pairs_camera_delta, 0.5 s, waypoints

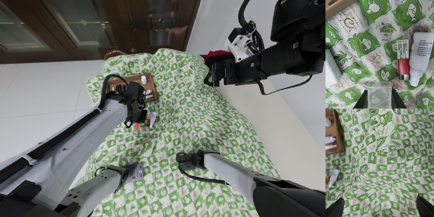R 200 -103 326, -14 -6 99, 98 -11 14, 92. L -131 56 504, -3 30 95, 98 18 -3, 27. Camera 568, 7 -40 -91

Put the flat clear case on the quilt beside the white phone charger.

R: position x=+0 y=+0 z=+0 rotation rx=+0.1 ry=+0.0 rz=+0.0 grip=+1 | L: position x=-70 y=+39 z=-14 rotation rx=-0.1 ry=+1.0 rz=+2.0 grip=-10
